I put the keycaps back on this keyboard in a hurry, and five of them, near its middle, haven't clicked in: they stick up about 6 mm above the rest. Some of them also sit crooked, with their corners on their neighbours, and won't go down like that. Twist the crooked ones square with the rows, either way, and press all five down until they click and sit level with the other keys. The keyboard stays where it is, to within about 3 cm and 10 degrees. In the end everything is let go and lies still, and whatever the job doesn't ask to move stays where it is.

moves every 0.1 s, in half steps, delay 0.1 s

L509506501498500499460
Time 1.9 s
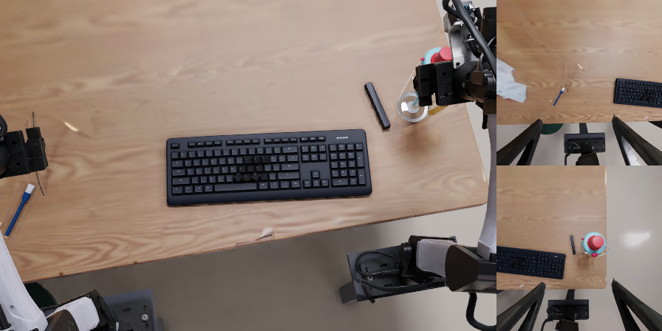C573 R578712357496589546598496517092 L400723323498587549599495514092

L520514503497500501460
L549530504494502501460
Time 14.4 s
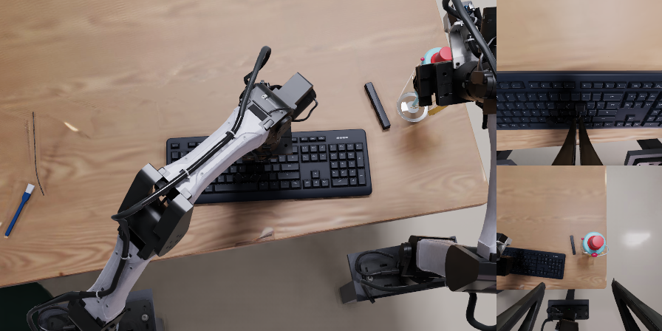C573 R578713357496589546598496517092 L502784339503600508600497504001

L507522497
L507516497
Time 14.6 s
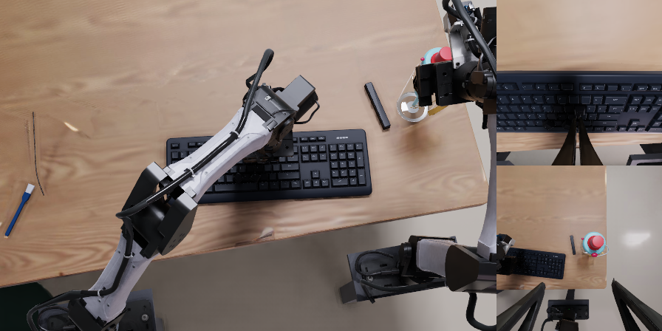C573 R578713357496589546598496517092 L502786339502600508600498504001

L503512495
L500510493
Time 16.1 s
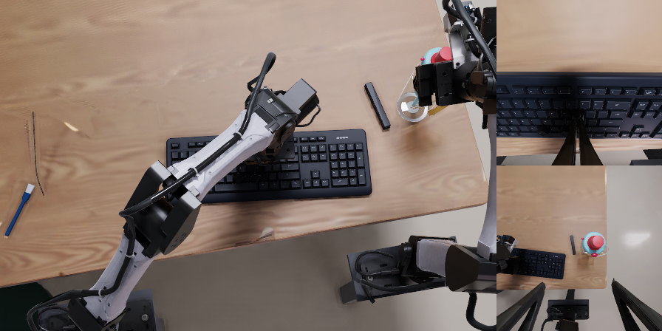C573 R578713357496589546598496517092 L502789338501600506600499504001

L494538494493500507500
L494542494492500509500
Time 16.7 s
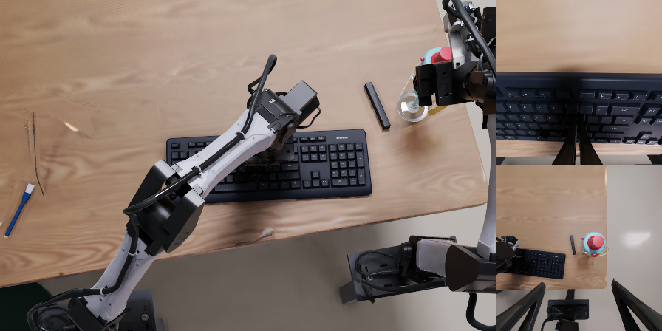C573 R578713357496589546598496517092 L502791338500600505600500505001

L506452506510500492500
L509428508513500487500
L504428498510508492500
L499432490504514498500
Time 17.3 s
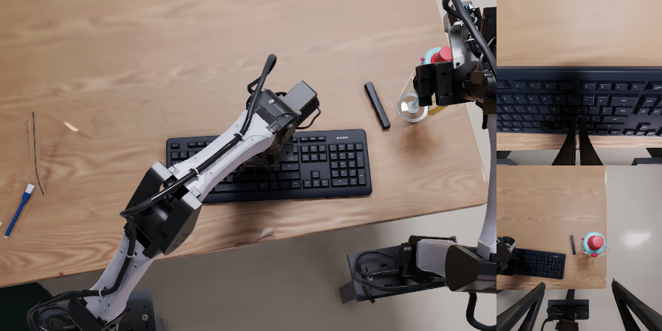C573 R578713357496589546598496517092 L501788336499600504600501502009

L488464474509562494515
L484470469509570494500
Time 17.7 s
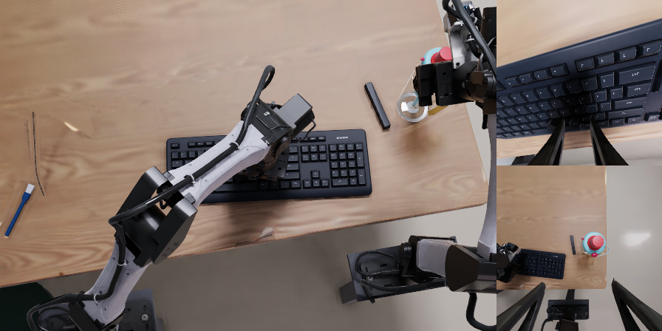C573 R578713357496589546598496517092 L498790332500600503597501475031

L496478495506536494500
L499476502506522494500
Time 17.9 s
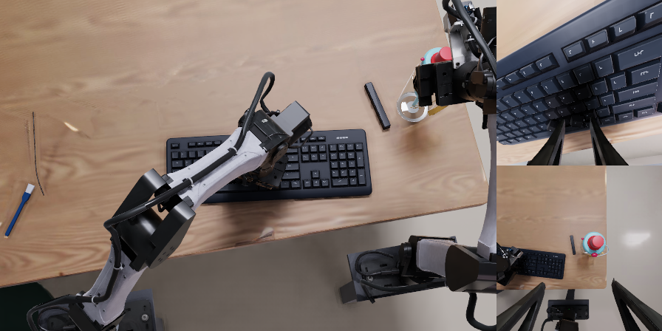C573 R578713357496589546598496517092 L497791331500600502593501464031

L501476503506514494500
L501476503505508496500
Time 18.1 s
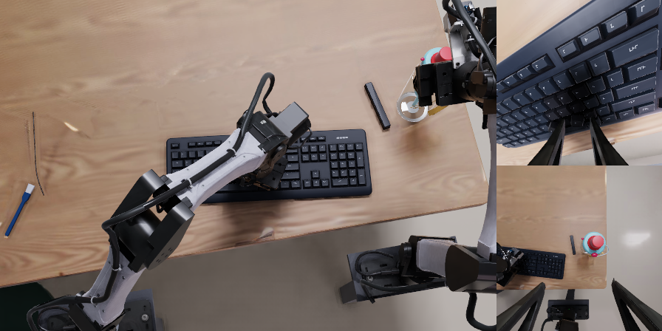C573 R578713357496589546598496517092 L497791331501600503592500460031

L500476504505506496500
L500476504505504496500
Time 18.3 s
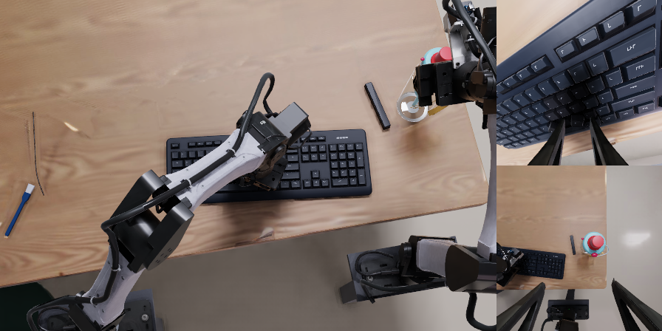C573 R578713357496589546598496517092 L497791331501600503591500459031

L501476503505504496500
L501476503505504496500
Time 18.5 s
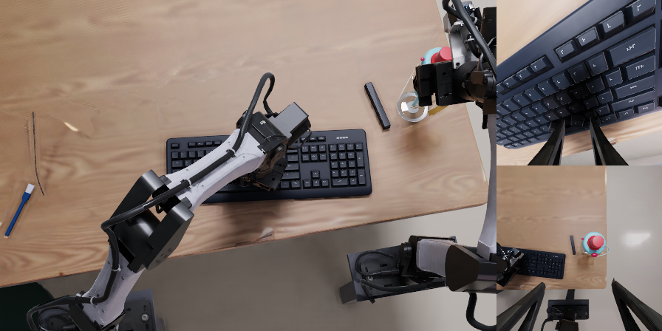C573 R578713357496589546598496517092 L497791331501600503591500458031

L501476503505504496500
L502478504505502496500
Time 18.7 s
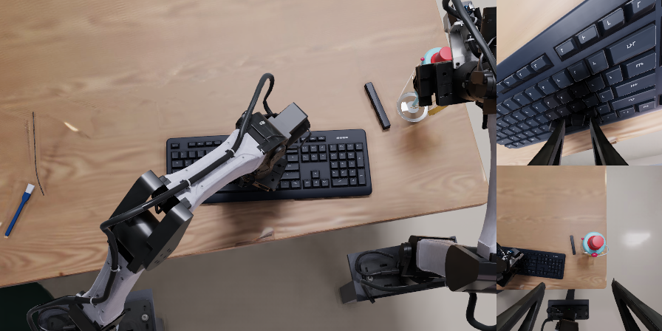C573 R578713357496589546598496517092 L497791331501600503591500458031

L503480507
L502488504
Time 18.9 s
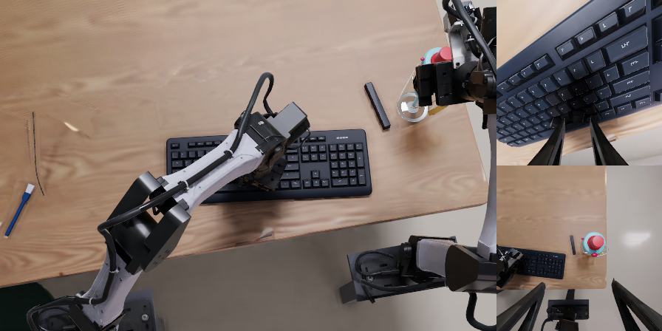C573 R578713357496589546598496517092 L497789331502600504590500457031

L501496503
hold
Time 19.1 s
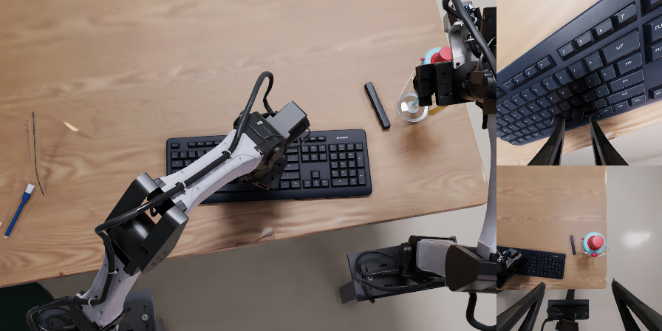C573 R578713357496589546598496517092 L497788331503600505590499457031

hold
L501502503
L500506504
L500510504
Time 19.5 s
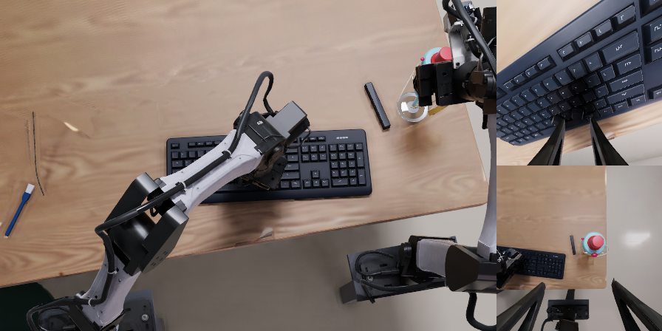C573 R578713357496589546598496517092 L497788331503600505590499457031

L498514503
L494516501
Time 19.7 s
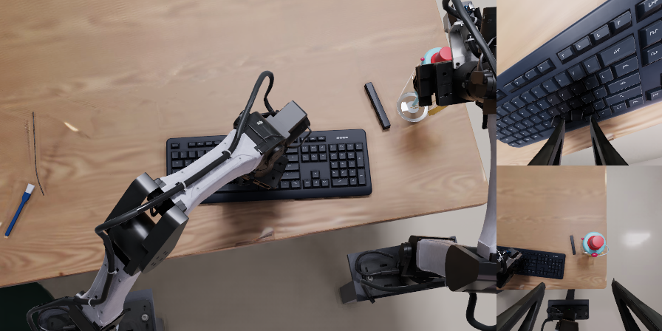C573 R578713357496589546598496517092 L498788332504600506590499457031

L493516500
L493514500
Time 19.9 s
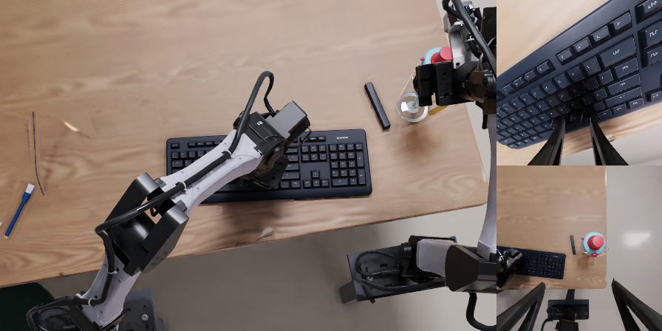C573 R578713357496589546598496517092 L498789332504600506590499457031

L494514501
L494512501
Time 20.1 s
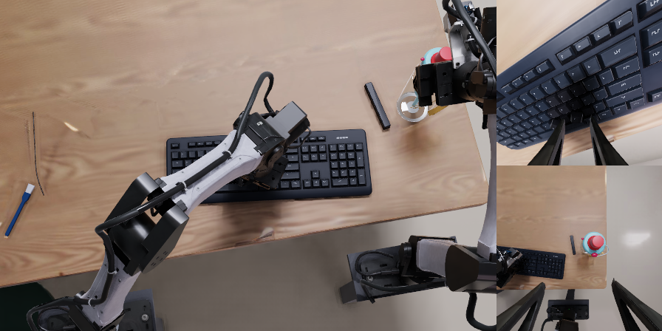C573 R578713357496589546598496517092 L498789332504600506590499457031

L494512501
L494512501
L494512501
L494512501
L496512500
L496512500
L497512498
L497512498
L497510498
L498508499
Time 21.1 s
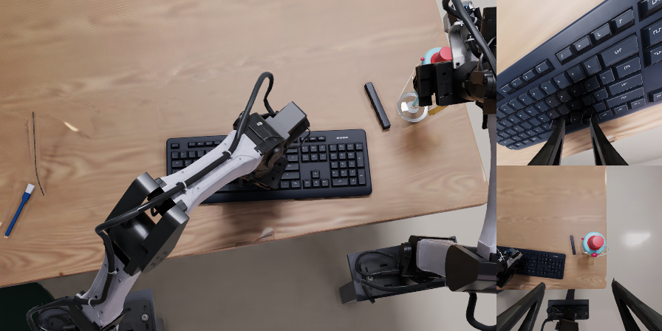C573 R578713357496589546598496517092 L498789332504600506590499457031

L498508499
L498506499
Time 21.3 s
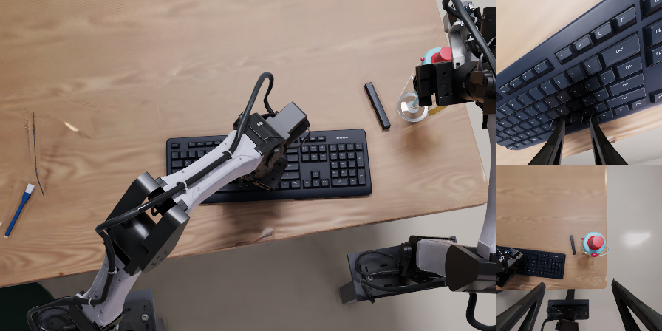C573 R578713357496589546598496517092 L498790332504600505590499457031

hold
hold
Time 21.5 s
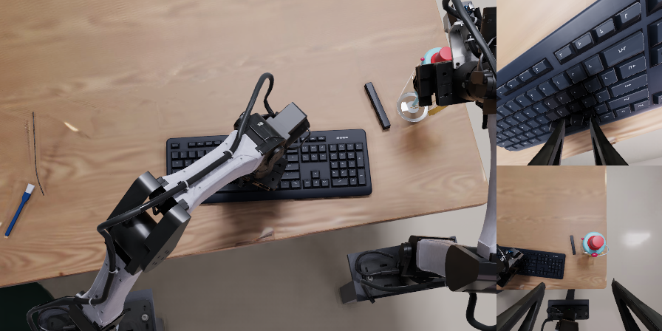C573 R578713357496589546598496517092 L498790332503600505590499457031

hold
L500500500500500500480
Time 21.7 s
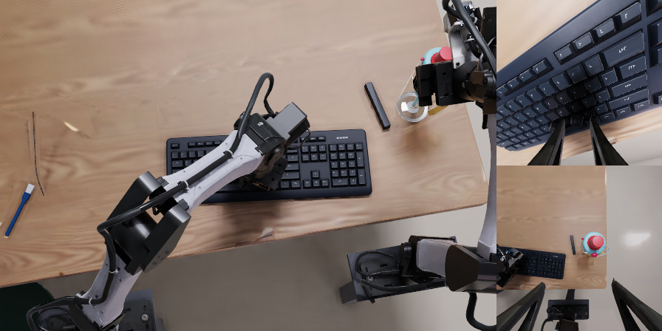C573 R578713357496589546598496517092 L498790332503600505590499457031

L500500500500500500480
L500500500500500500491
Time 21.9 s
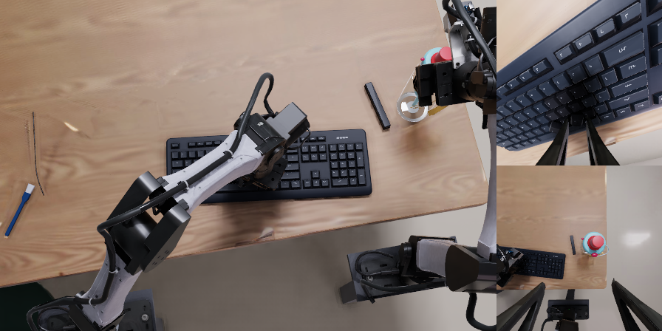C573 R578713357496589546598496517092 L497790332503600505590499457018

hold
hold
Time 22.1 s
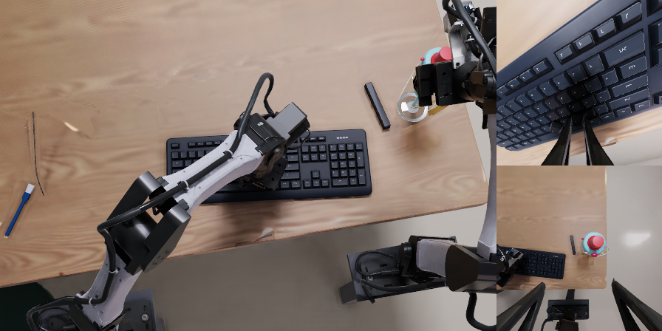C573 R578713357496589546598496517092 L497790332503600505590499457014

hold
L500500500501474498500
L500500500499446497500
L500500500500422496500
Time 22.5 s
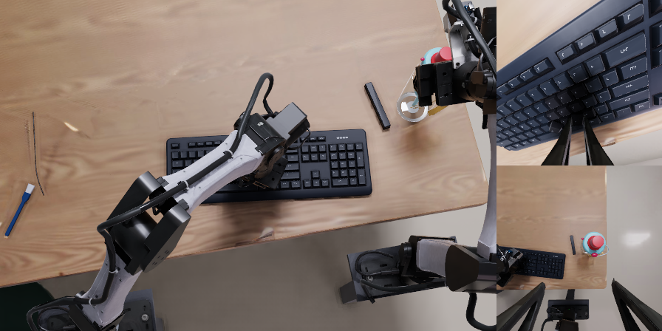C573 R578713357496589546598496517092 L497790331503600505592499461014

L500500500500410496500
L500500500500432496500
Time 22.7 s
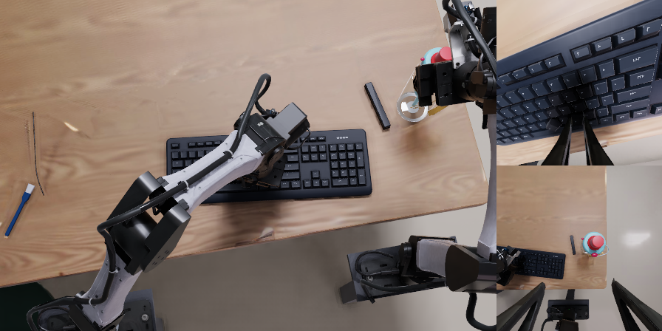C573 R578713357496589546598496517092 L498790330503600507599499483014

L500500500499456497500
L500498500501476498512
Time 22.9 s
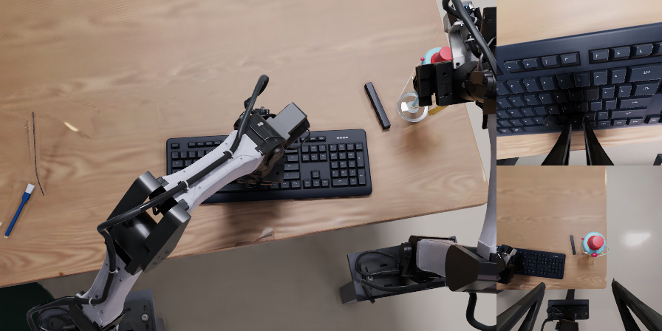C573 R578713357496589546598496517092 L498790329502600507600498494014

L502496501501486498512
L505476503503492495507
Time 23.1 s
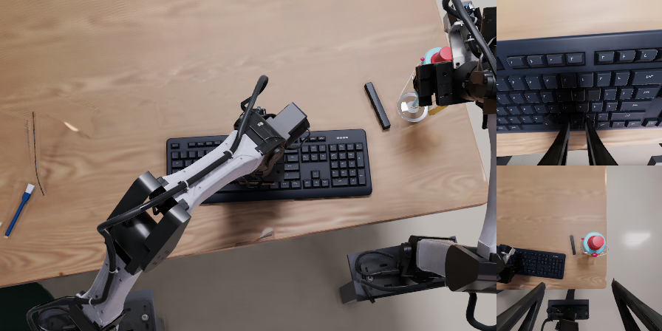C573 R578713357496589546598496517092 L498790329502600507600498499022

L507454507508494491500
L509448508509496489500
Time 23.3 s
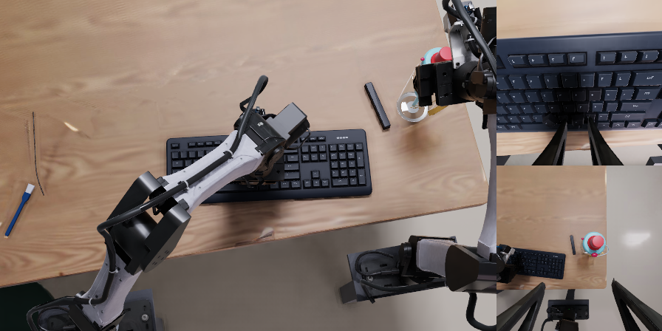C573 R578713357496589546598496517092 L498791329502600507600498500026

L509440508510496487500
L509446508509496489480
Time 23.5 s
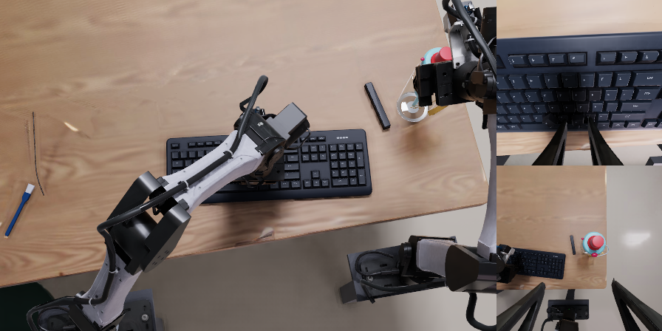C573 R578713357496589546598496517092 L498790329502600507600498500026

L507454507508496491480
L505474503504496493492
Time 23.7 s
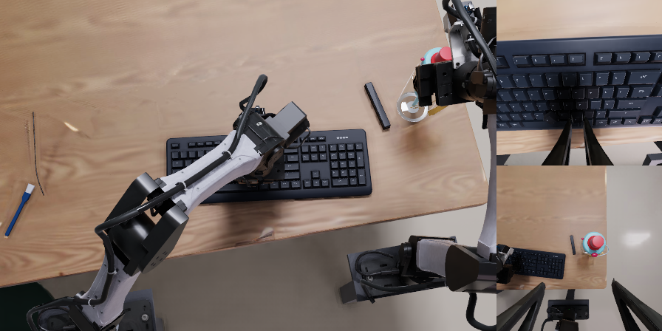C573 R578713357496589546598496517092 L498789329503600508600497500003

L503488502502498497500
L501502498500498500500
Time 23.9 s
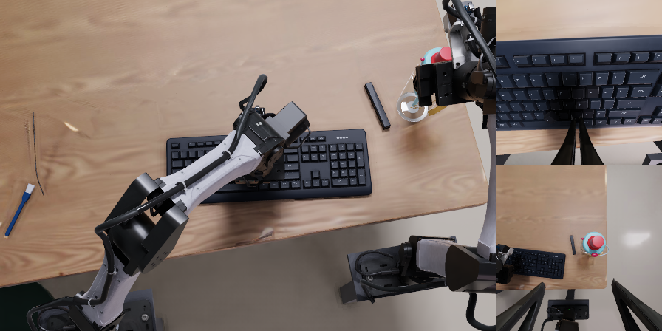C573 R578713357496589546598496517092 L498789329503600508600497501003

L499514497496498502500
L496528495494498506500
L494540494492496509500
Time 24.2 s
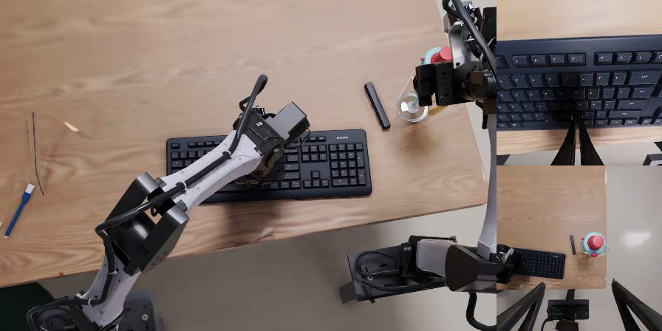C573 R578713357496589546598496517092 L498790329502600508600498501003

L493544493492498509500
L489550491489496510500
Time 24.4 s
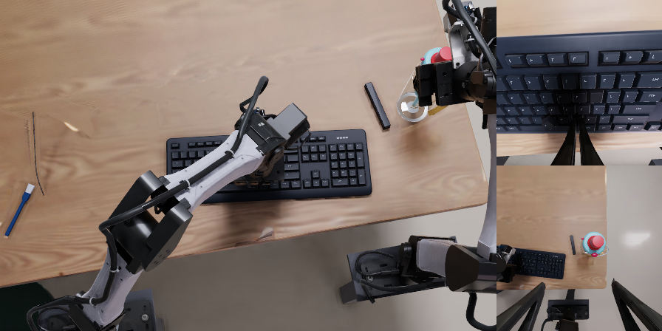C573 R578713357496589546598496517092 L498791329501600507600499501003

L489556488488496511500
L487564487487498513500
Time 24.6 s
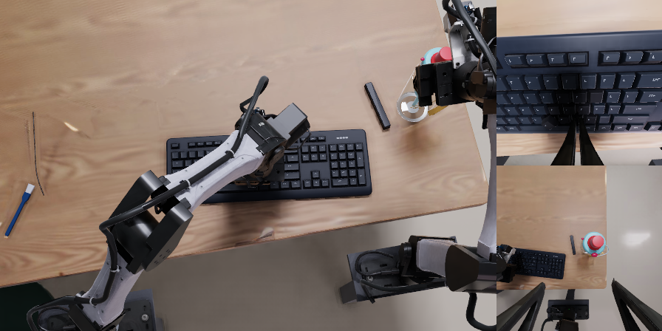C573 R578713357496589546598496517092 L498792329501600506600499501002

L496518495496498502500
L505472503506498494500
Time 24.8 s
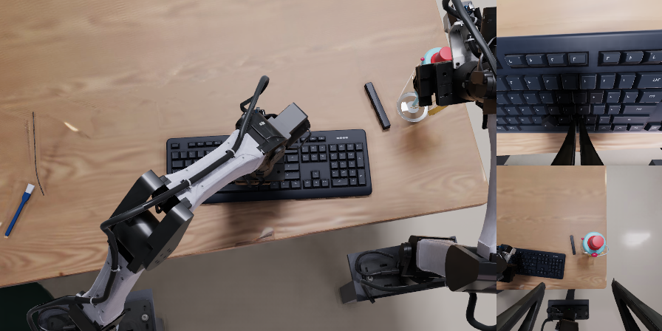C573 R578713357496589546598496517092 L498792329501600506600499501002

L508446505510498487500
L511422509515498483500
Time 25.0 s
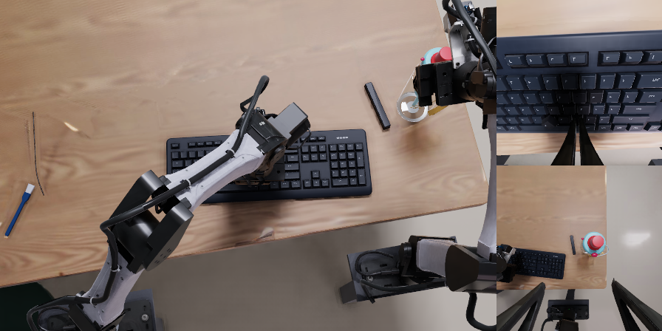C573 R578713357496589546598496517092 L498791329501600506600499501002

L500426504508486491500
L489436498499476497500
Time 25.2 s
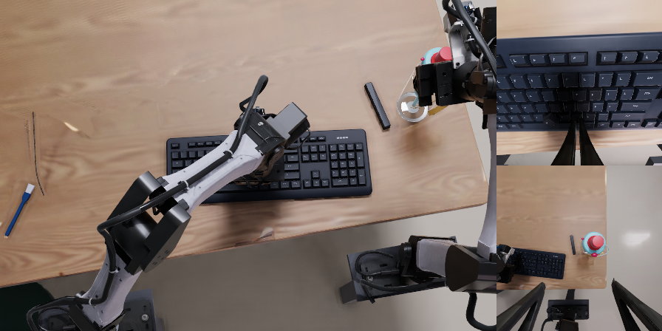C573 R578713357496589546598496517092 L498789329502600508600498501002

L481456500499454497529
L484464511505436492529
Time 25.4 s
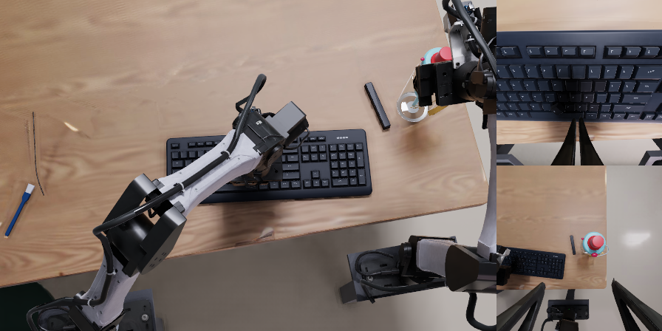C573 R578713357496589546598496517092 L496787327499600505600500506010

L474476512506420490514
L463484507506408490500
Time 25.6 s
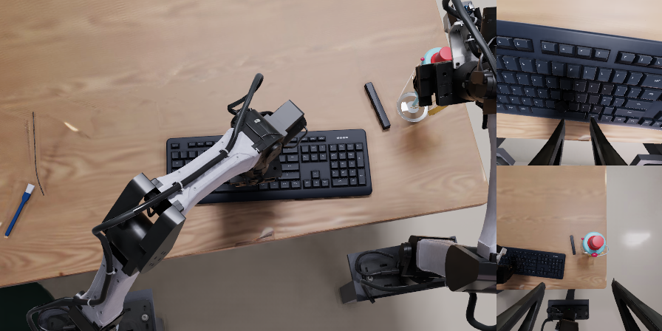C573 R578713357496589546598496517092 L495787327498600505598501520031

L470486507509418489500
L479484508509432489500
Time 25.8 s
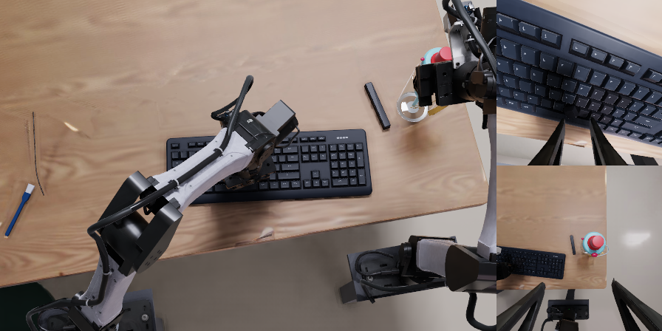C573 R578713357496589546598496517092 L492789326497600505592501540031

L490480508508454491500
L496478507507472493500
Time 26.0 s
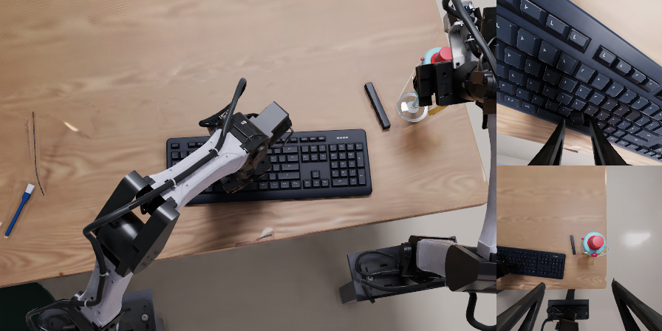C573 R578713357496589546598496517092 L491791325496600506585500553031

L497478508507484493500
L497476508506490494500
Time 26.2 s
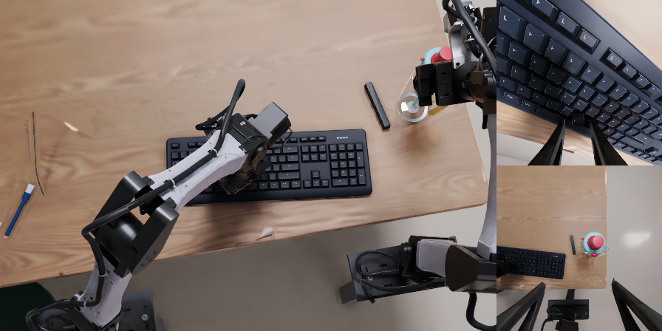C573 R578713357496589546598496517092 L491791325497600506581499558031

L497476508504492493500
L497476508504492493500
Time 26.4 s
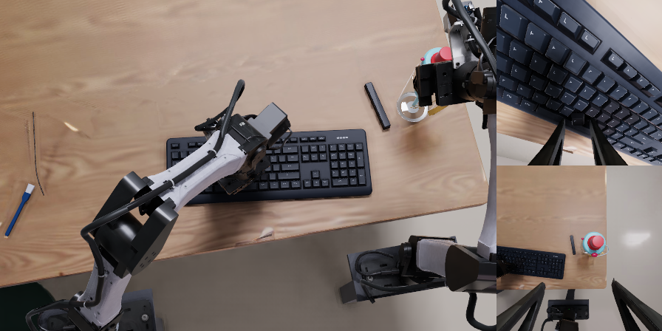C573 R578713357496589546598496517092 L491791325497600507581499559031

L497476508504492493500
L497476508506494494500
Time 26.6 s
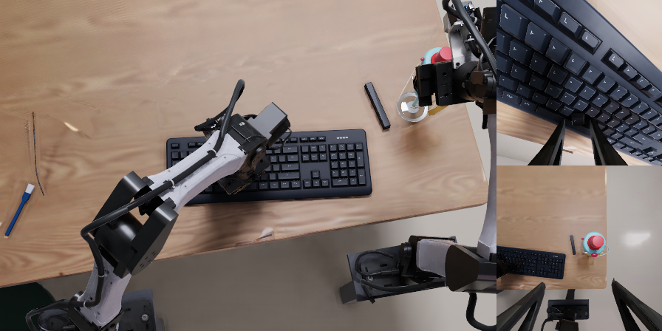C573 R578713357496589546598496517092 L491791325497600507581498559031

L499478506505494496500
L502480504503498495500
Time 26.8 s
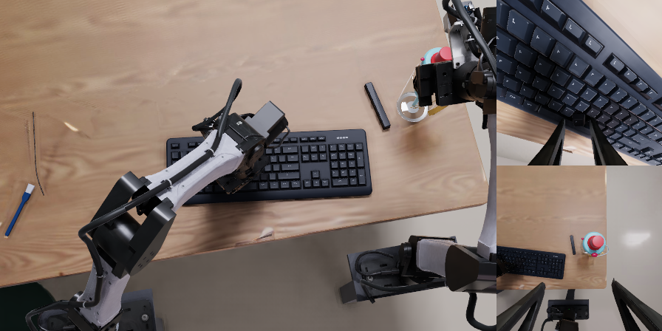C573 R578713357496589546598496517092 L491790325498600507579498561031

L503486502
L502492501
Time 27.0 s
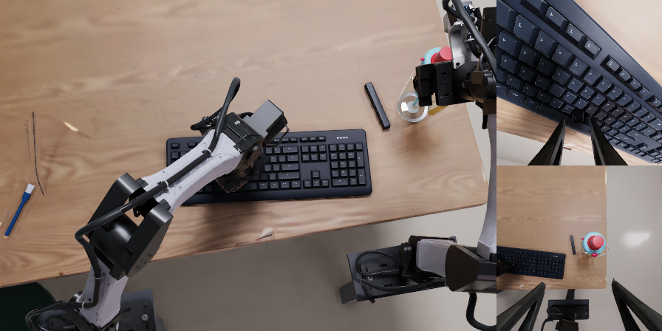C573 R578713357496589546598496517092 L491789326499600508579496562031

hold
hold
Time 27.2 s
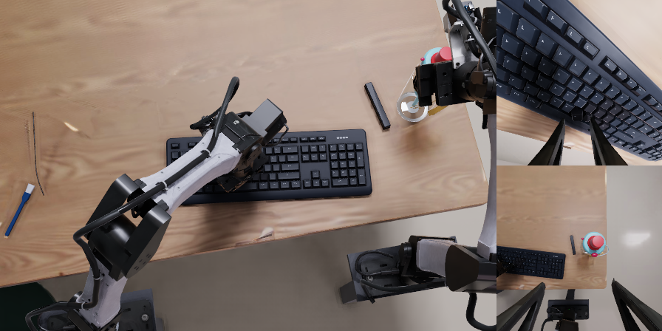C573 R578713357496589546598496517092 L491789326499600509579495562031

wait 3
L500502500
L498506499500498500500
L497510501
L498514499
L498512499
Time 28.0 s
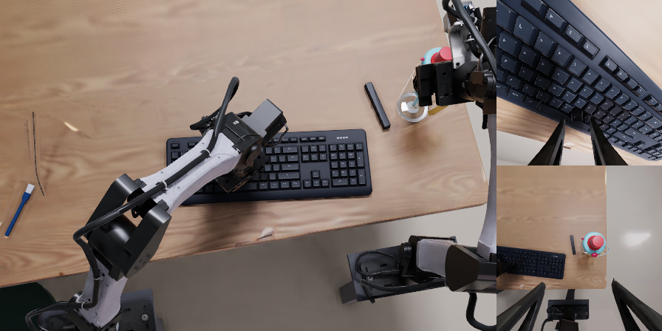C573 R578713357496589546598496517092 L491789326500600509579495562031

L498512499
L498512499
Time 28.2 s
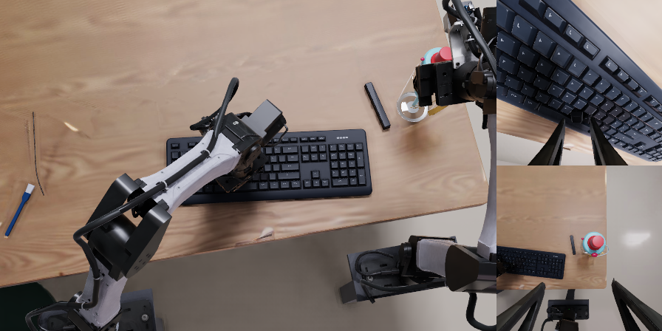C573 R578713357496589546598496517092 L491789326500600509579495562031

L498512499
L497510498
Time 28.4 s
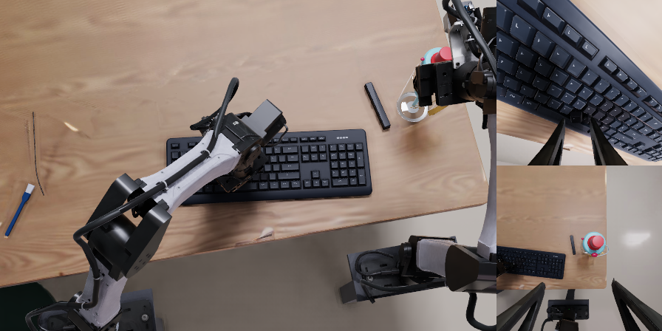C573 R578713357496589546598496517092 L491789326500600509579494562031

L497510498
L497510498
L497510498
L498508499
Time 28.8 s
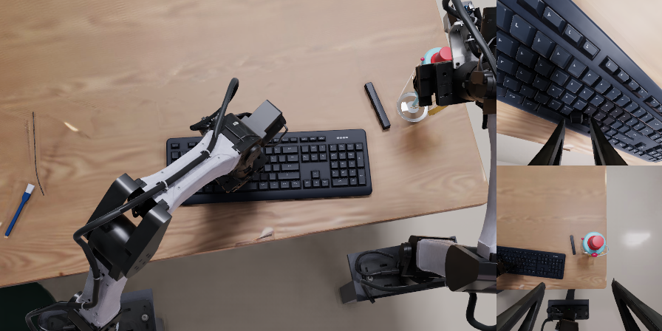C573 R578713357496589546598496517092 L491790326500600509579495562031

L498508499
L498506499
